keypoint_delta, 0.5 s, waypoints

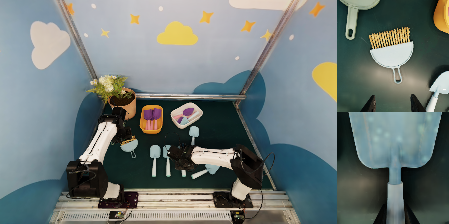R 119 852 295, 3 99 17, 100 -4 1, 23. L -234 725 402, -1 98 19, 95 -5 31, 43. Camera 872, 2 76 65, 100 -3 0

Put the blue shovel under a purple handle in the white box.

R502477500489500499512499497 L500500500504500501496500498
